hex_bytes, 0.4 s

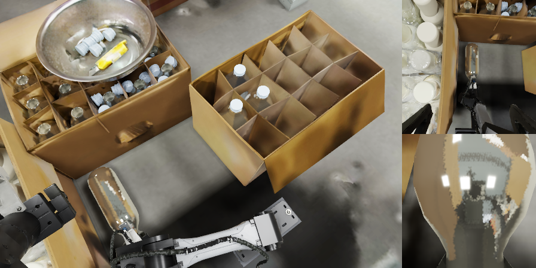R -251 1080 47, -40 75 53, 82 5 57, 40. L -294 501 63, -26 87 41, 82 -2 57, 93. Camera 1127, 0 92 40, 100 0 0

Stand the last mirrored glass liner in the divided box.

A188CA6908318E36CAA14800800800800800800000
